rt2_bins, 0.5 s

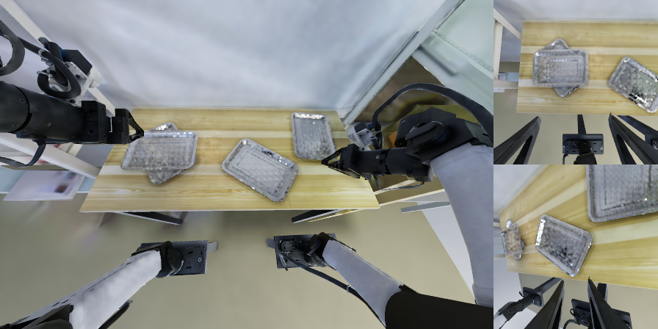R 245 -273 197, 42 36 -83, -18 -87 -46, 31. L 271 271 325, 50 -1 -87, -2 -100 0, 92. Camera 56 3 567, 47 -5 -88, -5 -100 3

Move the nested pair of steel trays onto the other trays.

0 117 133 80 188 139 113 170 128 128 128 128 128 128 0
